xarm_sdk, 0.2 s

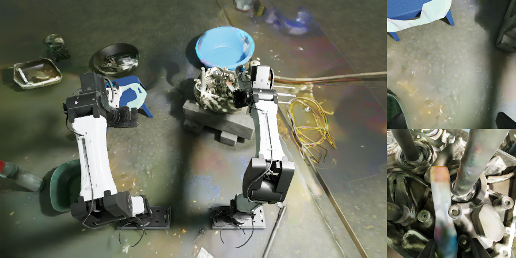R 420 -204 274, 67 14 -73, 26 -96 6, 37. L 273 234 321, 44 -2 -90, 2 -100 3, 95. Camera -136 -31 915, 53 2 -85, 0 -100 -2
right.set_servo_cartesian([419.7, -203.6, 274.0, 175.5, -43.3, 17.9])
right.set_gripper_position(336)
left.set_servo_cartesian([273.5, 234.2, 320.9, 178.2, -26.2, 1.9])
left.set_gripper_position(850)

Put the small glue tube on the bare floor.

right.set_servo_cartesian([425.5, -191.8, 286.5, 177.3, -46.7, 19.2])
right.set_gripper_position(345)
left.set_servo_cartesian([273.4, 234.1, 320.9, 178.2, -26.2, 1.9])
